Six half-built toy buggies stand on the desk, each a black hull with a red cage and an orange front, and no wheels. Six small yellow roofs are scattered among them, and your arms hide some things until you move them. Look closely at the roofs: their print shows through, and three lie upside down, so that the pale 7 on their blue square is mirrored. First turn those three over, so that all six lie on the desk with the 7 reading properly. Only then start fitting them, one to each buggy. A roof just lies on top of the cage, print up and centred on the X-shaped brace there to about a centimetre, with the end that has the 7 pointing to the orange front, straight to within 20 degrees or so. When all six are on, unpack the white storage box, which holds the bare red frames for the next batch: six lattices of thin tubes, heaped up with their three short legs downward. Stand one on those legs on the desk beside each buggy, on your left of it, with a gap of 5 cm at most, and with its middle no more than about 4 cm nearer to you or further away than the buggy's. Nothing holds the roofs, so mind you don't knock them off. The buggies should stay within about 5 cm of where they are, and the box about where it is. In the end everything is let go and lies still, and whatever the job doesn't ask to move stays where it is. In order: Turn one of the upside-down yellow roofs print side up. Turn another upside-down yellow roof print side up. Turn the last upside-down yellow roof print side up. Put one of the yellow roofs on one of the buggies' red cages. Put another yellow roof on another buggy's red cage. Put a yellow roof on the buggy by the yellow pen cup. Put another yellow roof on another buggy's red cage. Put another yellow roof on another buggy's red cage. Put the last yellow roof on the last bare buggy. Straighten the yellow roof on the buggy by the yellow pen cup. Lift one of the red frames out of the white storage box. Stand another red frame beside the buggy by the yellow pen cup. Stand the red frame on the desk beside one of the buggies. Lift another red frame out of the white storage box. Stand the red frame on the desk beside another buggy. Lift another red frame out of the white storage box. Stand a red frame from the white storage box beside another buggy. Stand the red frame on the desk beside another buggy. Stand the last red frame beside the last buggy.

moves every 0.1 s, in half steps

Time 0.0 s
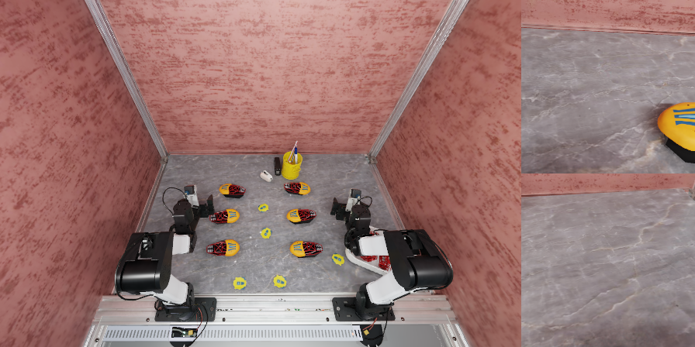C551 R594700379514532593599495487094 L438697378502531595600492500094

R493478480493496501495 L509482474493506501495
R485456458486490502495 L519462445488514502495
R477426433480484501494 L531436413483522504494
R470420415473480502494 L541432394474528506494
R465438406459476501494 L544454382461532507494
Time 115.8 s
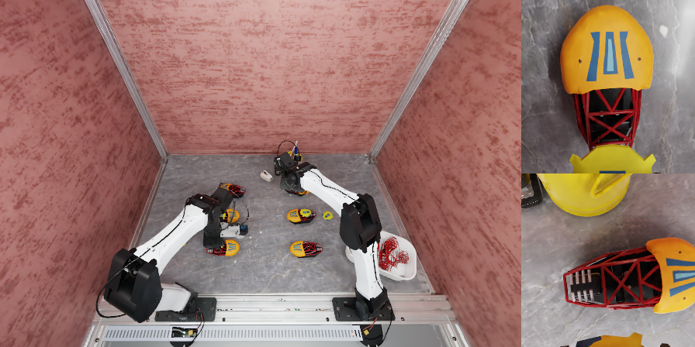C551 R537697395515586549597496478047 L462699326499600499512499401040

R496494508 L500494500
R501498504 L503494503
L504494505
L504494507
L504496507
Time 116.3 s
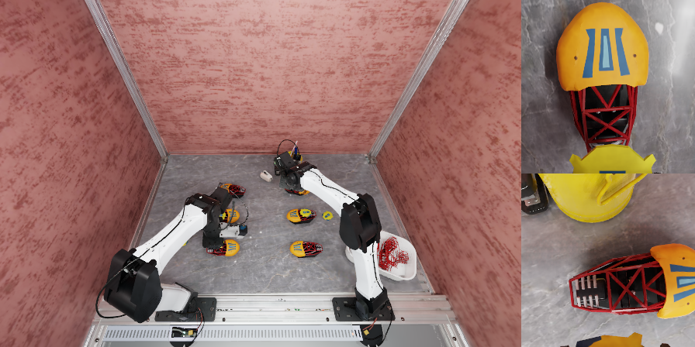C551 R536696396514585551598497478047 L462698325499600498512498401040

L502498506
hold
hold
R512502521500502500500 L496516501
R521504543 L493530501503498500500
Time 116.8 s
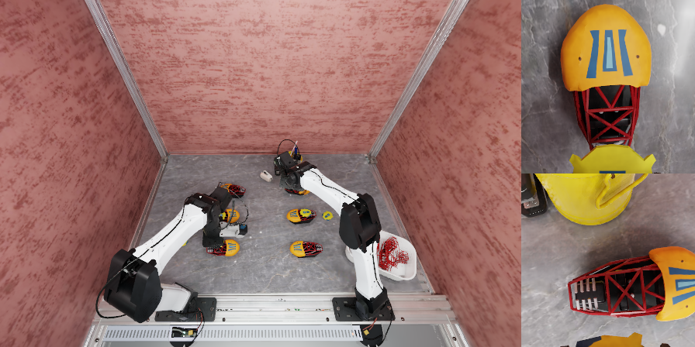C551 R537696396514585551597497478047 L462698326499600499512499401040

R525518552500504500500 L492542499
R525530542 L493548495
R516536525 L494540500501498502500
R504530517498500501500 L497532503
R496526511 L497528503
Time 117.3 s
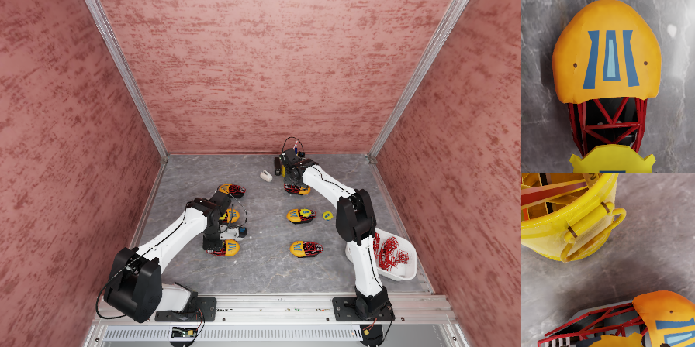C551 R543701405518585550596495474047 L461704326500600499513500401040

R494524505 L496530498
R493522501 L496528498
R495526497 L496528495
R496532493 L496528495
R496534493 L495530494
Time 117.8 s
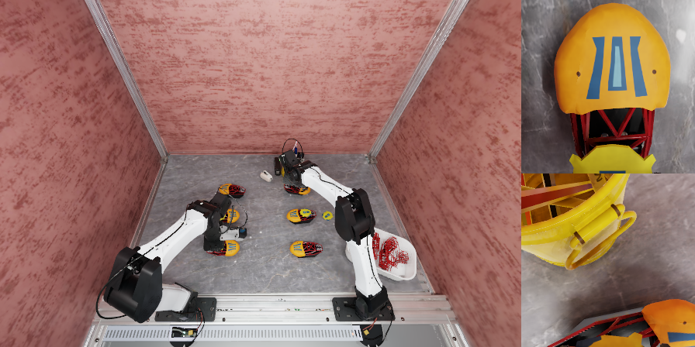C551 R542703407517584552597497474047 L462706326500600501513501401040

R496532493 L495528494
R496528493 L495524494
R498522491 L495522494
R498518491 L494520492
R497518490494498502500 L494520492
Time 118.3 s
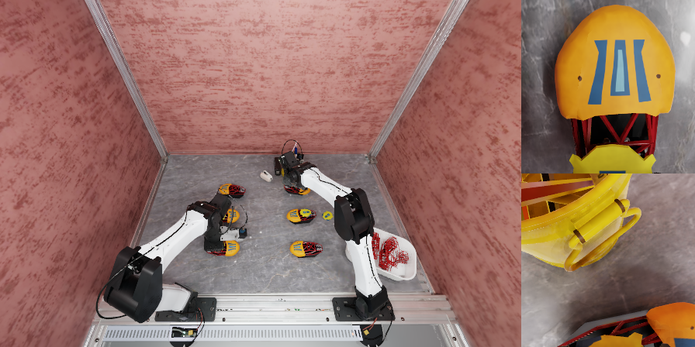C551 R542705407517584552597497474047 L462707327500600502513502401040

R498518488494498502500 L494520492494498502500
R498518488494498502500 L494516492
R497514490 L496508495
R498506494
R496502498
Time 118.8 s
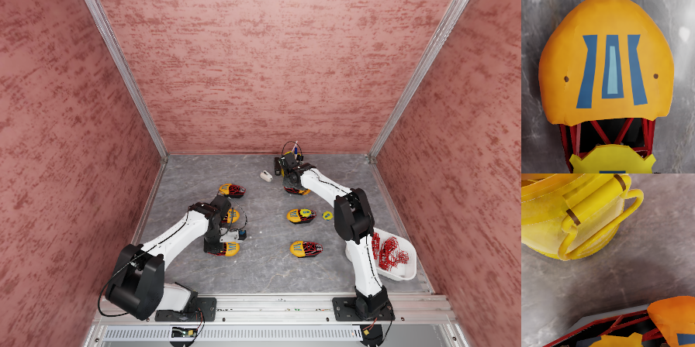C551 R541707406516585551597497475047 L461709326499600499514499401040

hold
hold
hold
hold
R502500499500500497518 L500500500500500500518
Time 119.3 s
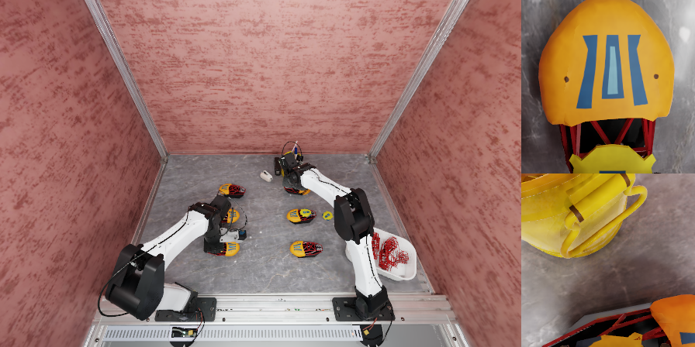C551 R541707406515585550597497475050 L461709325499600499514499401043

R502500499500500497518 L500500500500500500518
R502500499500500500511 L500500500500500500511
hold
hold
R500496503
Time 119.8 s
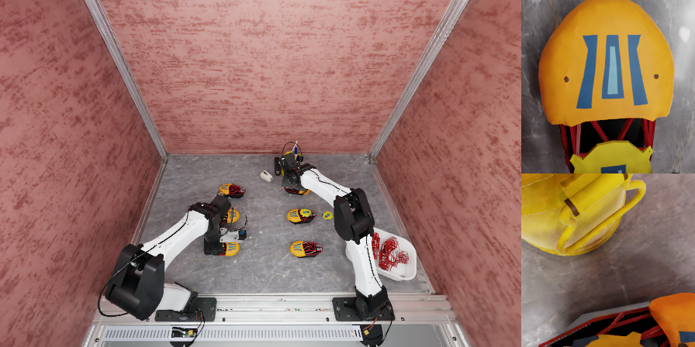C551 R541708405515585550597497475064 L461709325499600499514499401057

R500496503
R500496503
R503474500 L500490500
R505454496 L500478500
R526448475491510505500 L490464503
R546440458485520510500 L480452507501498502500
R548440457485522513500 L481452511
R555444448483528517500 L462460511503494500500
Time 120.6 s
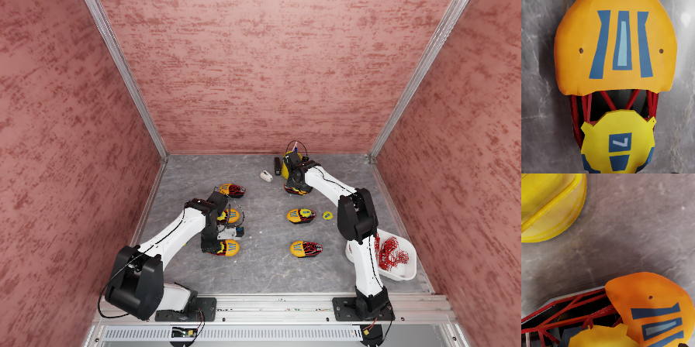C551 R548706401518589541595495469064 L458705326499600498516498401057

R556454437481530521500 L444468514503492500500
R546466440481526518500 L446474514503492500500
R551478430479530518500 L442478518504494499507
R553484429477532519500 L439482520506496500507
R542486435477528517500 L446484520506496500500
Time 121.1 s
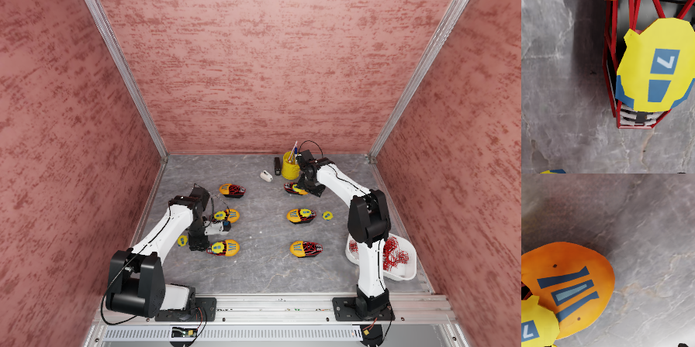C551 R558704392516595527588499453064 L446704328499600497527497404063

R548482433479532518500 L443486522506496500506
R550480432477534519500 L437488527506496500505
R539480438482528516500 L447490527506496500500
R542478438482530516500 L446494530506498500500
R536482441482528516500 L451494529506500500500
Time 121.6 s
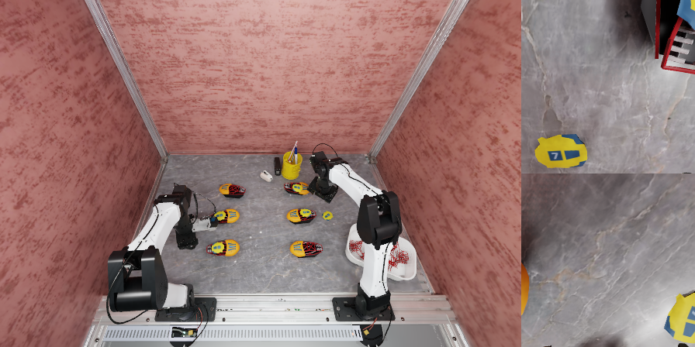C551 R568705383511599513578499438064 L435705330500600497534497406068

R535484436480528517500 L446492530506496500500
R524480451485520513500 L462492527
R521480456488518510500 L471492525
R516478460489516509500 L473492523506502500500
R516480457489516509500 L470490523
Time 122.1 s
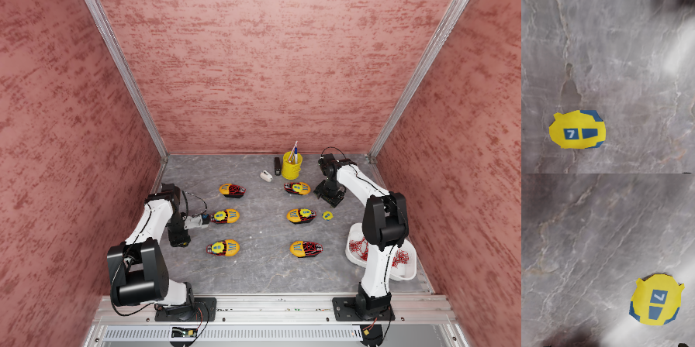C551 R573706378506600504571498430064 L428705333500600497538497407068

R516478460491516508500 L471490522506498500500
R516478463491514508500 L478490521
R513478466492514506500 L480492520
R513478466492512506500 L480492520504500502500
R513478466492512506500 L477492519
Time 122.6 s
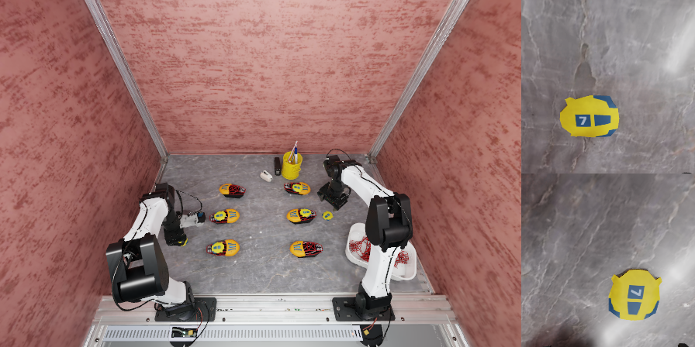C551 R576706375504600500566497425064 L424706334500600497540497408068

R510478468492510506500 L481490518
R505478475494508505500 L487490516
R501478476495506504500 L492490515
R499478477497504503500 L493490514
R500478479 L493490514
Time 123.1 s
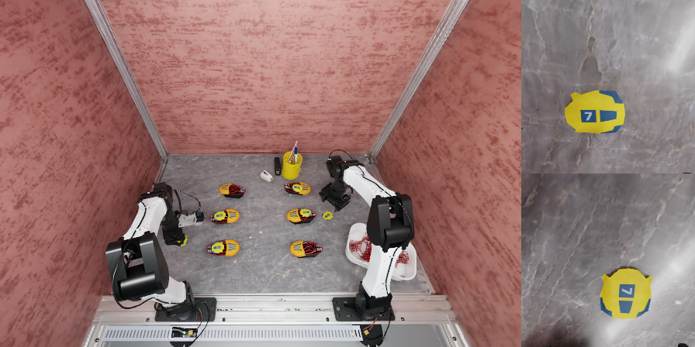C551 R577706373502600498564497424064 L423706334500600497540497408068

R500478479 L493490514
R500478484 L493492511
R501486489 L497496505
R501496492
R500502497
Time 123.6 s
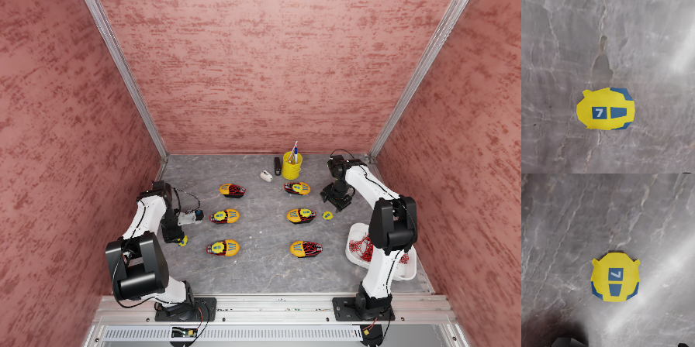C551 R577703371501600497563497423064 L422705336499600499539499408068

hold
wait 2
R500528500500502500500 L497524500500498500500
R502550499 L496544501
R502564499500504500500 L494558500
R501548510 L496554495
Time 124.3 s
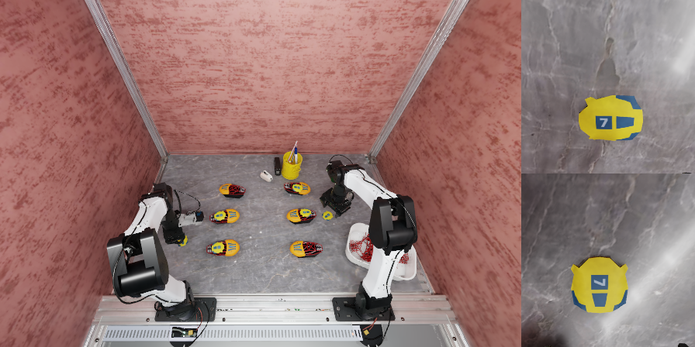C551 R578708368502600494562494422064 L421708337499600499540500408068

R499542517506502500500 L497544497
R498540520506502500500 L499538498
R499544514 L500536494
R498542513 L501536492
R499542511 L501532492499498498500
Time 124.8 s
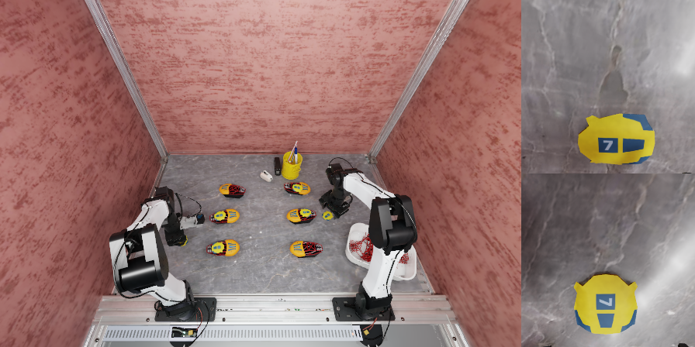C551 R578713369501600497561497421064 L421715337499600500540500408068

R498542510 L501530492
R498542507 L502528490
R498542507 L504528489
R498538507 L504524489
R498532507 L504520489
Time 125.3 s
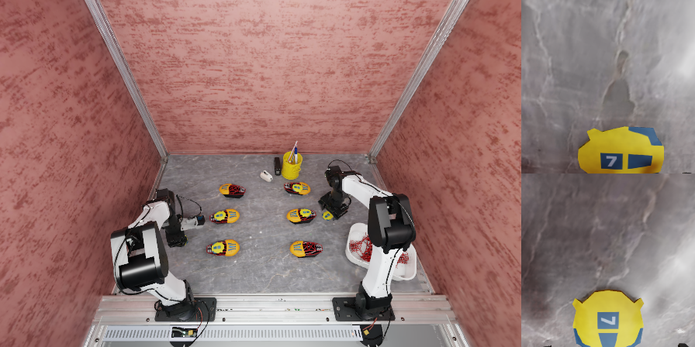C551 R578717369501600497561497421064 L420718338499600500540501408068

R500526506 L504516489
R498524504 L505514488
R500524503 L506512485
R498520501 L507512484
R498512501 L507510486
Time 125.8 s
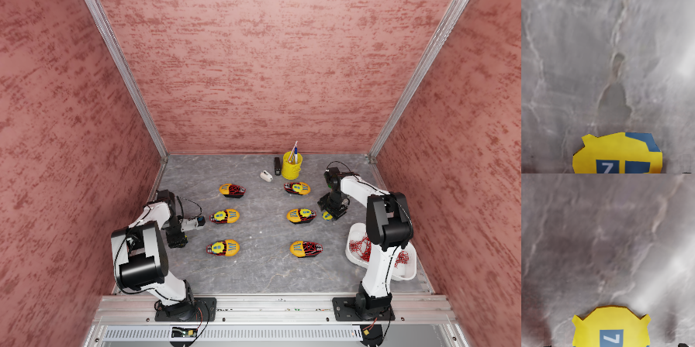C551 R578720370501600496561496421064 L421719337499600500540500408068

L504506492
hold
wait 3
R500506500 L501506502
R500510500 L501514502
R502516499 L501518502
